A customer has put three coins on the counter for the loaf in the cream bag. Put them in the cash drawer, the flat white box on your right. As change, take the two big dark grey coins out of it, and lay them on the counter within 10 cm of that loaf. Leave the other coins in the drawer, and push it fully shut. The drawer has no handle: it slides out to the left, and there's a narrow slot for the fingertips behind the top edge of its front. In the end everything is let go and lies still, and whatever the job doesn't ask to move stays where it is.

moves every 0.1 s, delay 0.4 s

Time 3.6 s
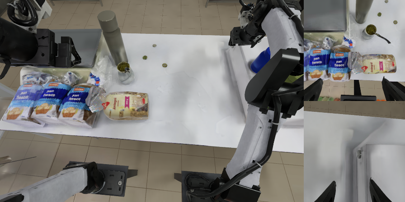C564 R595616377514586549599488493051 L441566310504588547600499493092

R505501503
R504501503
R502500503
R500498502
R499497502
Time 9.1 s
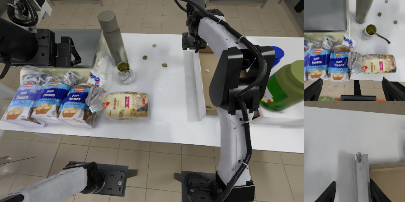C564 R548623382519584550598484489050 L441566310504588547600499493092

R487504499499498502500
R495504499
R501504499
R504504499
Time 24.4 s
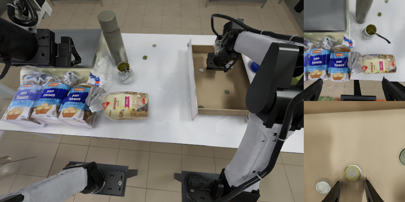C564 R571635357504594534599501487037 L441566310504588547600499494092

R525470518512530494500
R525474517511530494500
R524479516510530494504
R523486515509529494500
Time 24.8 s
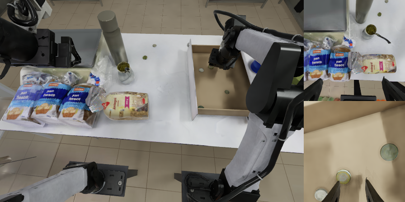C564 R575632359513593535593500464037 L441566310504588547600499494092

R522495512506529494500
R522503509504529494500
R522504510505530494500
R522502511506530493500
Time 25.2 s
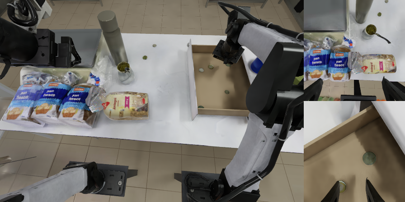C564 R582625363527588539581501441039 L441566310504588547600499494092

R521500511506529492500
R519499510506527492500
R513499509506521493500
R508502507505516493500
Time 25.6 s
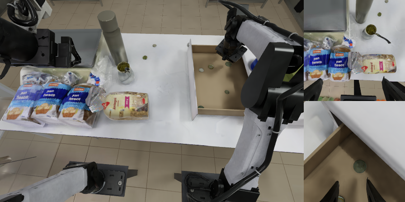C564 R588626364539586532563500422040 L441566310504588547600499494092

R504504505504513494500
R502507504502511495500
R500509503502510495500
R499510504502509495500
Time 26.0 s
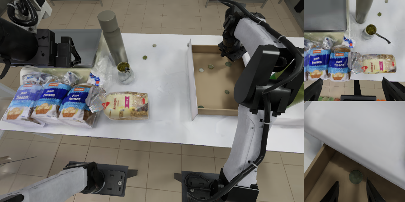C564 R594626366549584524543501410040 L441566310504588547600499494092

R498508504502507495500
R497505505502505496500
R497502505501503496500
R497501505501502496500
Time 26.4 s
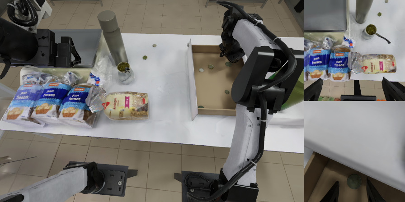C564 R595628365553583520534501406040 L441566310504588547600499494092

R497501505501502496500
R497501505501502496500
R497501504500501496500
R498501502
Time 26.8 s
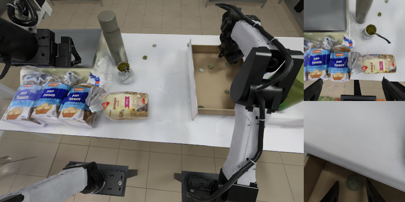C564 R595629365553582518531501405040 L441566310504588547600499494092

hold
R502499500
hold
hold
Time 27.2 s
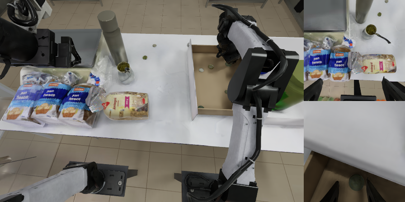C564 R594630366556581518530501405040 L441566310504588547600499494092

hold
hold
R497508496500500501509
R495515493500500501509
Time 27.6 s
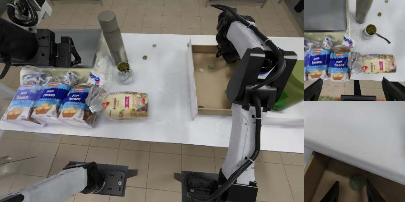C564 R595630366557580518529501404040 L441566310504588547600499494092

R494520490
R494513490
R495504493
R494507492
R494507492499499503500
R494508491499499503500
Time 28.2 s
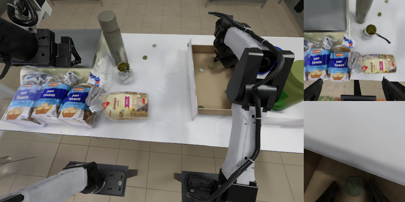C564 R594636365558580517529500404049 L441566310504588547600499494092

R494508492499499504500
R494508491498499504500
R494509492498499505495
R494509491498499505495
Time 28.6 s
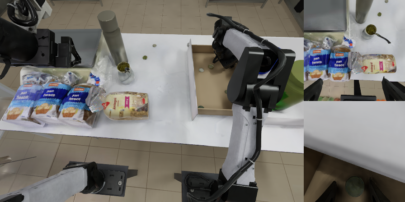C564 R594636365560578519528501404049 L441566310504588547600499494092

R494508494498499504494
R495507496498499504494
R496507498499499504494
R495507499499499504494
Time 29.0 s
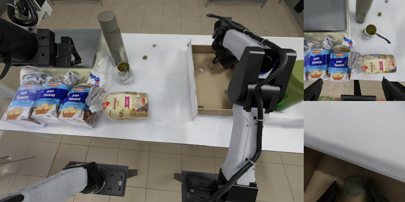C564 R594636365561577519528501404046 L441566310504588547600499494092

R496507499499499504494
R497506500499499503494
R497506500500499503494
R497506500500499502494
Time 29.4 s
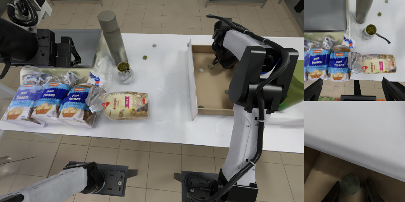C564 R594636363560578518528500404037 L441566310504588547600499494092

R498506500499499502494
R498506500499499502495
R498506501499499502495
R498498502499499502507
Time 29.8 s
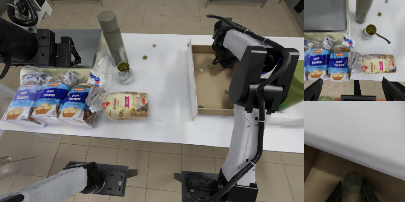C564 R594636363559578518529501404030 L441566310504588547600499494092

R498489503
R498480504
R502472507
R505473509504501497500
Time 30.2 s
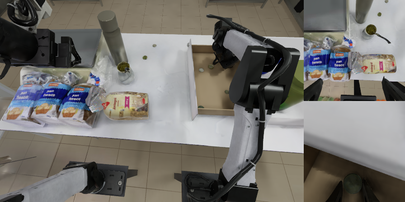C564 R594636363559578518529501404029 L441566310504588547600499494092

R509474512506502495500
R511477511506502493500
R512477511505502492500
R513477510505502492500
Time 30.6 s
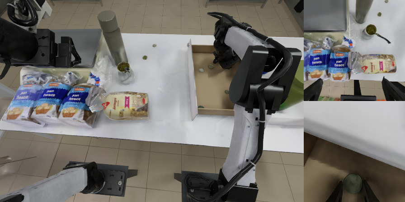C564 R591635361552584515531498405029 L441566310504588547600499494092

R513477511505502491500
R512482507504502492500
R511488504502502492500
R508493501501501494500
